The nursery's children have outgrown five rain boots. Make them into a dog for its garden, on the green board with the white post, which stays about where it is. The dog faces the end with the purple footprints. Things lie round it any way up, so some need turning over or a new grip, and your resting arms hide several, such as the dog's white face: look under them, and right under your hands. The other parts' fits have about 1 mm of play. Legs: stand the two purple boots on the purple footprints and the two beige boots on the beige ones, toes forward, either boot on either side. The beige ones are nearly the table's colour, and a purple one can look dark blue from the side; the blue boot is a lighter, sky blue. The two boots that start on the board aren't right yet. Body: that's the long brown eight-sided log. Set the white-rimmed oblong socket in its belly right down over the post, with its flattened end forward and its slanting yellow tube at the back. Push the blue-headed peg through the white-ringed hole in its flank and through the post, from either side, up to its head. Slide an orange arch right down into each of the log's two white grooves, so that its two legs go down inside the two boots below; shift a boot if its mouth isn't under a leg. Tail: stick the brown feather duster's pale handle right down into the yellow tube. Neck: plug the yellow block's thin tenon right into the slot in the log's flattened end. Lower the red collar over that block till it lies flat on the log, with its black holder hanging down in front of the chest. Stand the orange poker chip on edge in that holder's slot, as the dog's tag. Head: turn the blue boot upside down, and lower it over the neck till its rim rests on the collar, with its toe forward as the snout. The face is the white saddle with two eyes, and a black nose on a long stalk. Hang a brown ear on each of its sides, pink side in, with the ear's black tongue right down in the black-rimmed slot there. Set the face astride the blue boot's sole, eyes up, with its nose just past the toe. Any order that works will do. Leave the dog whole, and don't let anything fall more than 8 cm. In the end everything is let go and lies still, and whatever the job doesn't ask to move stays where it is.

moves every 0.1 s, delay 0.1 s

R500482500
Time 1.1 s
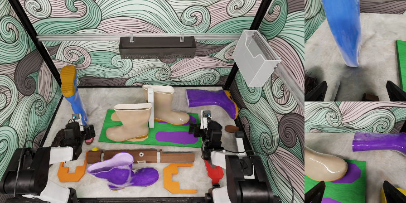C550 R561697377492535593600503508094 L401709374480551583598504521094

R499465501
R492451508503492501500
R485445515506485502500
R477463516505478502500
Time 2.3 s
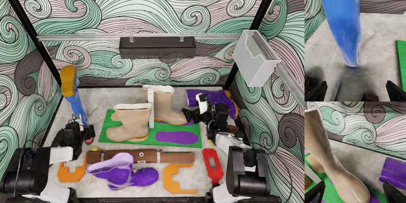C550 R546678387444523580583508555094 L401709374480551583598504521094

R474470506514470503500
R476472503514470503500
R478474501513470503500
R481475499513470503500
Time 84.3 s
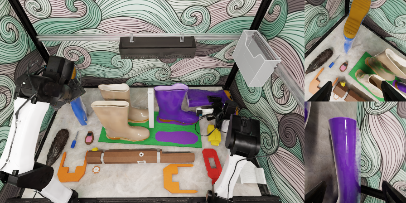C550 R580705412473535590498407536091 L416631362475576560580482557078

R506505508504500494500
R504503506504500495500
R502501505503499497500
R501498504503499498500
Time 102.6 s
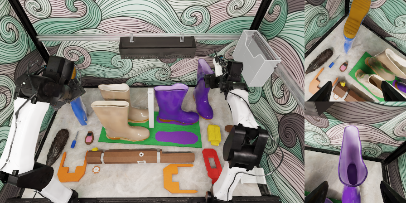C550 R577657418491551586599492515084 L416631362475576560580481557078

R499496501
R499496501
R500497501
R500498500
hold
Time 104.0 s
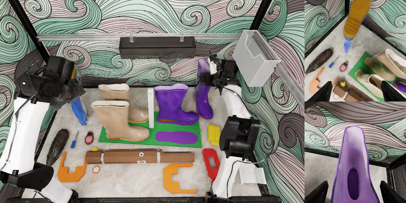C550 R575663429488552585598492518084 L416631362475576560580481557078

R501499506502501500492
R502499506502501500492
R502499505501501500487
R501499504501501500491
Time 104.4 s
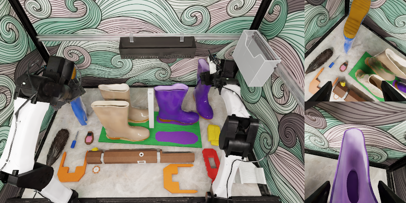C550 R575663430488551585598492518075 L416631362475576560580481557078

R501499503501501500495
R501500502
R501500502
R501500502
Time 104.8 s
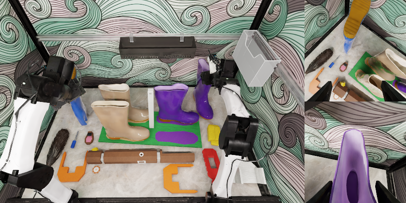C550 R575663430488550586598492518069 L416631362475576560580481557078

R501500502500501500481
R501500501500501500481
R501500500500500500490
hold
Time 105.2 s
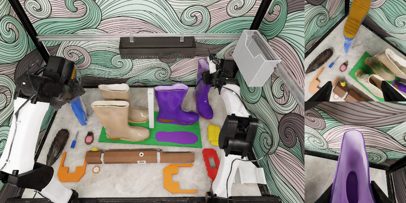C550 R575663431489550586598491518053 L416631362475576560580481557078

hold
hold
R501500500500500500460
hold
hold
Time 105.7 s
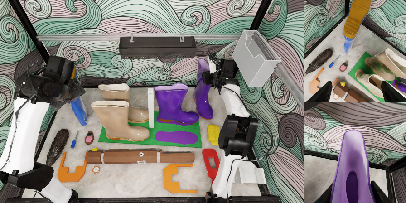C550 R575663431489550586598491518053 L416631362475576560580481557078

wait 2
R501487500
R500475499
R500463498
R500452496
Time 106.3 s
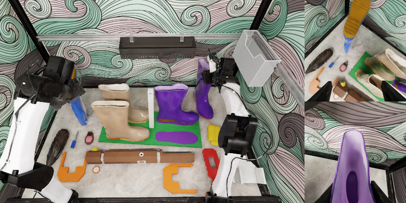C550 R575663432489552584598492518053 L416631362475576560580481557078

R500454495504500500490
R500459496506500499490
R500466498508500499490
R500468499508500499490
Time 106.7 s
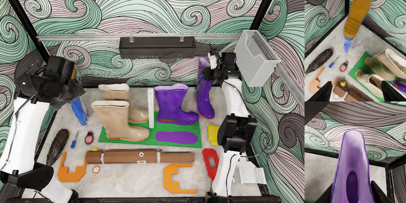C550 R575659431489557581598494518053 L416631362475576560580481557078

R500465501510500499490
R500463502511500499490
R500463503511500499490
R500465503511500499490
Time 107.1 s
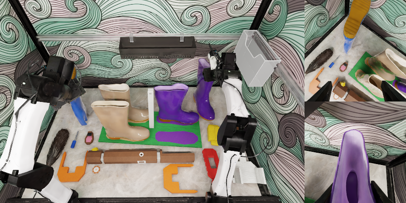C550 R575659430489558581598494518053 L416631362475576560580481557078

R500469502510500499490
R500476500507500499490
R499481497505500500490
R499485496
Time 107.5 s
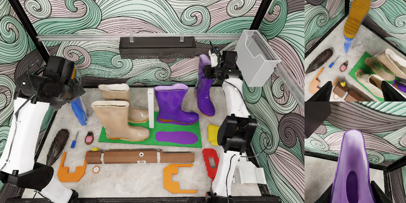C550 R575655432489553584598492518053 L416631362475576560580481557078

R499489497
R500495498
R500502500
R500507501
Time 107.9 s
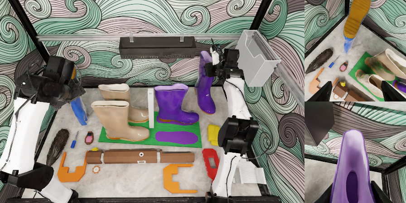C550 R575649431490549586598491517053 L416631362475576560580481557078

R500509501
R500509501
R500509501
R499508501
R499508501
R500508501
R500508500
R503502487496495499490
R507495474494491497490
R505492473495490497490
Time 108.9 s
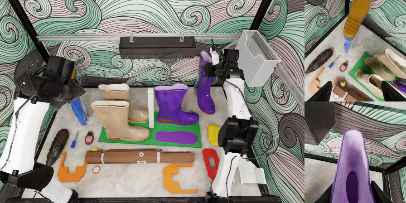C550 R575650430487550585598492519053 L416631362475576560580481557078

R508483463495489495490
R507473456497488494490
R503467450497485494490
R496466446498483495490
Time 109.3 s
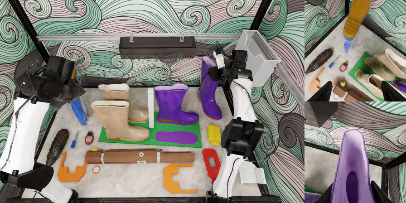C550 R579651422482557580596491528053 L416631362475576560580481557078

R490469445497481495490
R485476446497480496490
R480482446496479497490
R478486445495478498490
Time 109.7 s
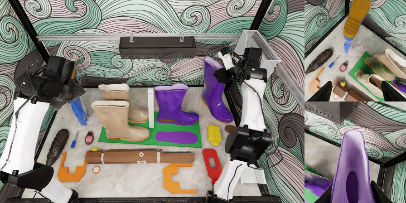C550 R579642409474558577590487541053 L416631362475576560580481557078

R477489445495478499490
R476491443495479499490
R476492441495479499490
R475493440495479499490
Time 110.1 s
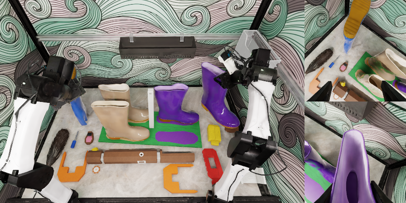C550 R576638396463560571582485555053 L416631362475576560580481557078

R473499440494478500490
R472506440492478502490
R471510441491478503490
R465514444491477505490
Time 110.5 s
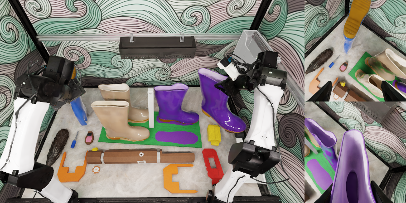C550 R571634382454562564571482568053 L416631362475576560580481557078

R459514448491475506490
R461512457492478507490
R456513466493477509490
R448514473493475510490
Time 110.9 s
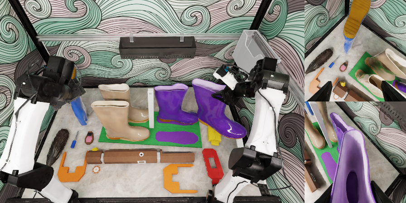C550 R565637372445564554558483580053 L416631362475576560580481557078

R452512477493478510490
R451512480493478512490
R451515482493479512490
R456516484492481511490
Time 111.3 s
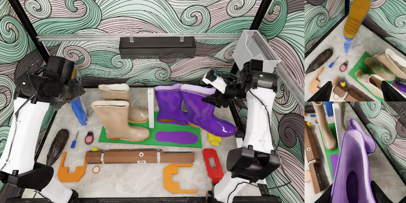C550 R553639369434562543542483589053 L416631362475576560580481557078

R453516485492480512490
R452515487493480513490
R455518489493481513490
R458520489492482513490
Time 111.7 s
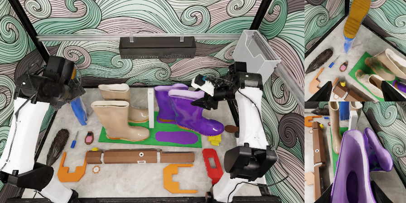C550 R541643368426560531527483595053 L416631362475576560580481557078

R464519490491484512490
R468518490491486511490
R472517490491488510490
R476514489490489510490
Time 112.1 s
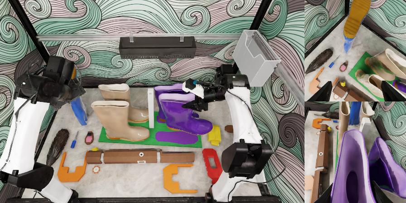C550 R532647368420556522515483597053 L416631362475576560580481557078

R482514488489492509490
R485515488489493509490
R487516487488494509490
R487514486488494508490
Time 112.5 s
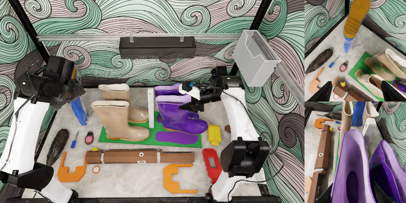C550 R529651368419555519511482598053 L416631362475576560580481557078

R487512486489494508490
R487511485490494509490
R488509485489494508490
R489506484489495508490
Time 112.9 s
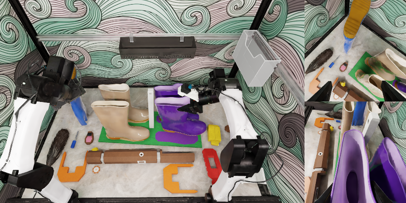C550 R528654369418555518510483598053 L416631362475576560580481557078

R489502484489495508490
R489502484489495508490
R489502483489495508490
R489502483489495508490
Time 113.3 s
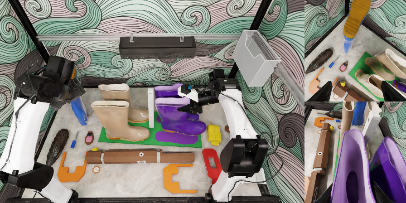C550 R528654369418555518510482598053 L416631362475576560580481557078

R490502483488496508490
R493503485488497507490
R496504487489498505490
R498503490491499503490
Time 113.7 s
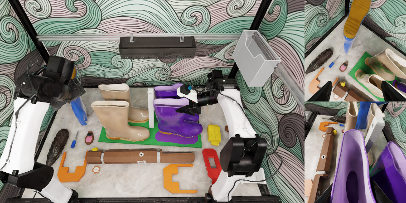C550 R526654367415551513507486599053 L416631362475576560580481557078

R499502492494500501490
R500500495496500500490
R500500497
hold
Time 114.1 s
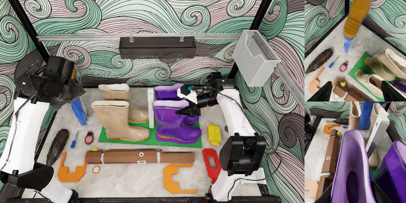C550 R525655365414550510506492599053 L416631362475576560580481557078

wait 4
R502503502
R502506502
R503509503
R503510503
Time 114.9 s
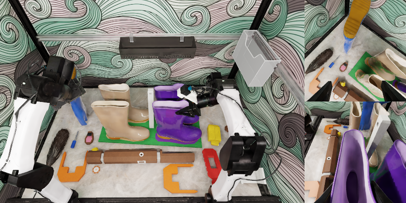C550 R525655365414550509506492600053 L416631362475576560580481557078

R504511502
R503510503
R503509503
R503507503
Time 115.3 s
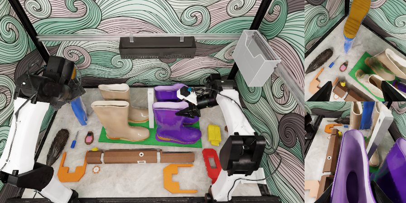C550 R525657364414550508506493600053 L416631362475576560580481557078

R503506503
R503507503
R503509502
R503509502
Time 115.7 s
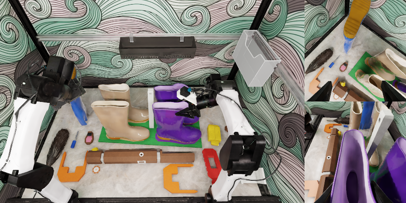C550 R525658365414550509506493600053 L416631362475576560580481557078

R504509502
R503506502
R503505502
R503504502
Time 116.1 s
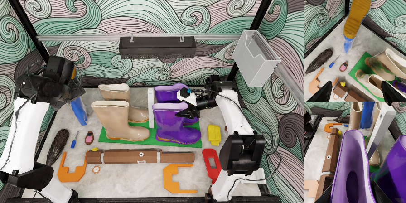C550 R525659365414550508505493600053 L416631362475576560580481557078

R503504502
R503504501
R503503501
R502502500
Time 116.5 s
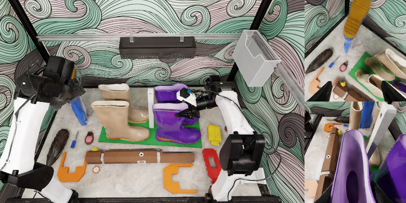C550 R525660365414550508505493600053 L416631362475576560580481557078

R502501500
R502502500
R502501500
R502501500
R502501500
R501502500
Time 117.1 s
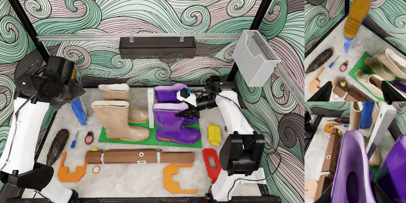C550 R525660365414550508505493600053 L416631362475576560580481557078

R501502500
R501502500
R501502501
hold
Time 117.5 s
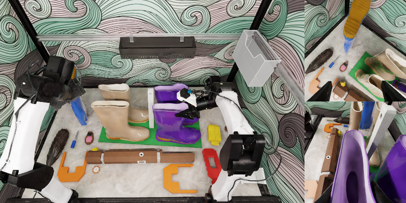C550 R525660365413549508505493600053 L416631362475576560580481557078

R501502501500501499528
R502503501500501499528
R502503501500501498524
R501503498
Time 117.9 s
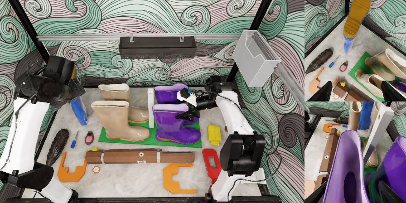C550 R525660366413549510506490599079 L416631362475576560580481557078

R500503497497500498500
R500503497497500498500
R500503497497500498500
R500503498
R501503499
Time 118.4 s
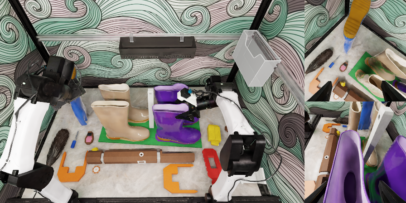C550 R525660365413549510506490599079 L416631362475576560580481557078

R501502500
hold
hold
hold
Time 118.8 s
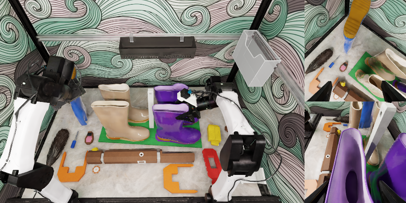C550 R526660365414550509506492600079 L416631362475576560580481557078

R500500502
hold
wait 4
R507497500
R515492500
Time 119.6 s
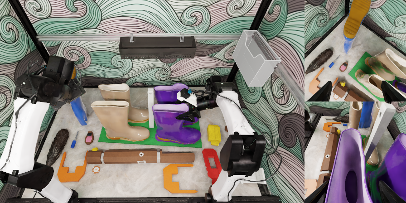C550 R526660365414550509506492599079 L416631362475576560580481557078

R521489498
R524489495
R504483488500499498500
R484475482500498496500
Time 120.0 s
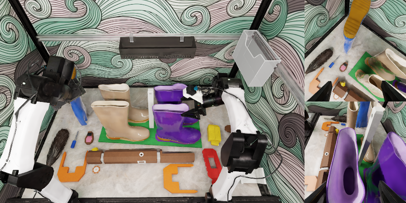C550 R532656366415551512508490599079 L416631362475576560580481557078

R471473476500498493500
R466471469500499490500
R468472466500501489500
R481481477500502492500
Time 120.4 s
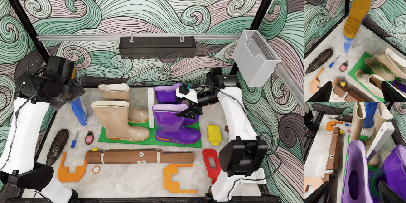C550 R523649360418557508503490599079 L416631362475576560580481557078

R483489479499503491500
R482496477498503490500
R475496469498502488500
R482495475500502491500
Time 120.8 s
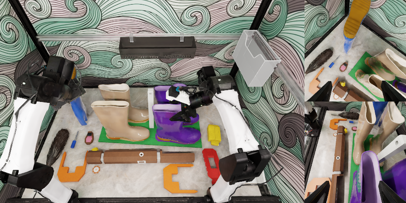C550 R516646352424564506501492600079 L416631362475576560580481557078

R484502477499503491500
R483511479498504489500
R476517475498502487500
R474523476498502487500
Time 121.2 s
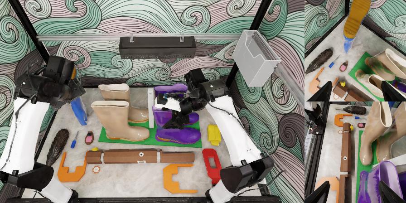C550 R508647343431572503499494600079 L416631362475576560580481557078

R477527483499504487500
R479531489500505487500
R486521497501505491500
R486522500502504492500
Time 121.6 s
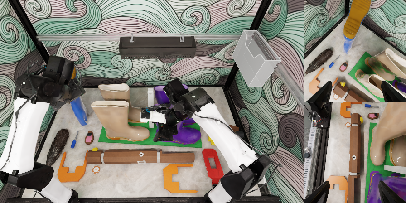C550 R500655334442582498496500600079 L416631362475576560580481557078

R483528502502504492500
R478538499500502490500
R481530500500502493500
R482531506501503493500
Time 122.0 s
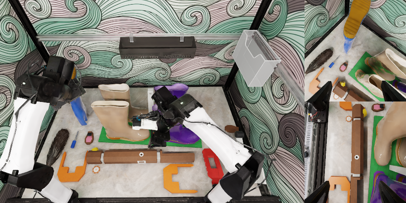C550 R495663331450587498497501600079 L416631362475576560580481557078

R482533508502503493500
R478540507501502492500
R483533506501501494500
R483533508502502495500
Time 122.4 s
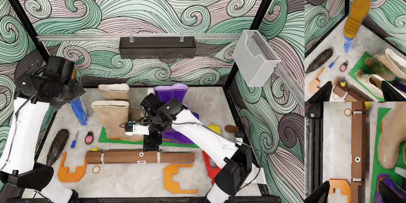C550 R490673332458591497498503600079 L416631362475576560580481557078

R482533508502502495500
R478540507502501494500
R483534506501501495500
R485535506502501495500
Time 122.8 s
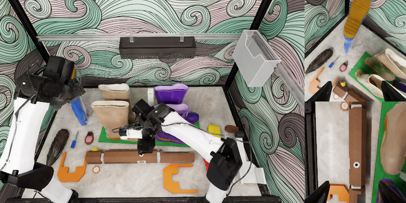C550 R484683333464593496498504600079 L416631362475576560580481557078

R485533506502501496500
R484535505502501495500
R485535504501500495500
R488530503502501496500
